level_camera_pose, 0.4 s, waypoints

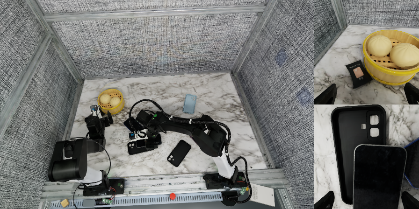R -75 881 336, -28 96 -7, -17 2 98, 94. L -356 822 478, -25 36 90, 97 4 26, 94. Camera 921, -2 83 55, 100 3 0
R481720334472596493483502598094 L411705370475536590597504526094

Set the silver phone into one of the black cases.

R482721337468594494488502599094
